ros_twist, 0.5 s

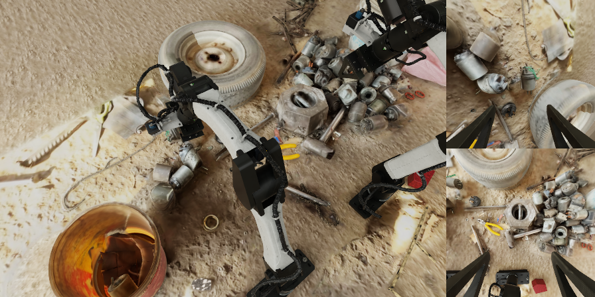R 271 -260 331, 47 -3 -88, -3 -100 2, 94. L 500 181 176, 40 10 -91, 91 -18 38, 78. Camera 5 407 895, 42 -33 -85, -62 -79 0

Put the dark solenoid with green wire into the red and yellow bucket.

right_twist: {linear: {x: 0.000, y: 0.000, z: 0.000}, angular: {x: 0.00, y: 0.00, z: 0.00}}
right_gripper: {position: 0.094}
left_twist: {linear: {x: 0.049, y: -0.072, z: -0.050}, angular: {x: -0.09, y: -0.07, z: 0.32}}
left_gripper: {position: 0.079}
